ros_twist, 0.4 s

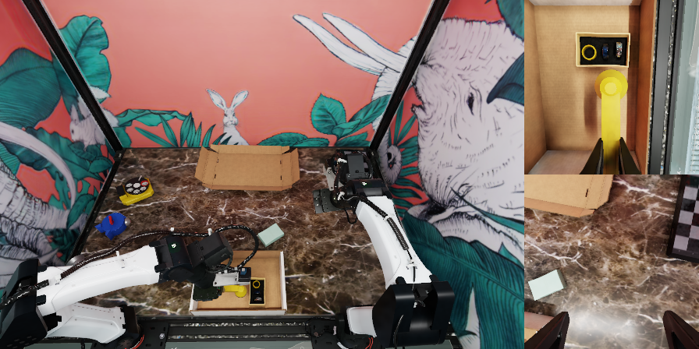R 330 -270 193, 49 9 -87, 17 -98 0, 84. L 101 49 107, 1 -30 -95, -100 -1 -1, 15. Camera -126 -58 870, 64 -1 -77, -1 -100 0

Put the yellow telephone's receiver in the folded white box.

right_twist: {linear: {x: 0.000, y: 0.000, z: 0.000}, angular: {x: 0.00, y: 0.00, z: 0.00}}
right_gripper: {position: 0.083}
left_twist: {linear: {x: 0.000, y: 0.000, z: 0.000}, angular: {x: -0.01, y: 0.01, z: -0.01}}
left_gripper: {position: 0.000}
